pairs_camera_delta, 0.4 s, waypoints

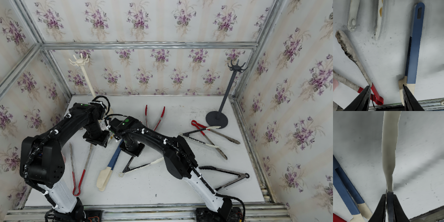R -163 217 886, -4 64 77, 90 36 -26, 8. L -324 165 873, -4 68 73, 96 22 -15, 47. Camera 891, 2 -65 -76

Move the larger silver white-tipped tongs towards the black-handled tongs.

R: position x=+40 y=-6 z=-44 rotation rx=+1.2 ry=-5.7 rz=-5.9 grip=-8 | L: position x=+54 y=-1 z=+25 rotation rx=-3.0 ry=-1.4 rz=-0.4 grip=+1
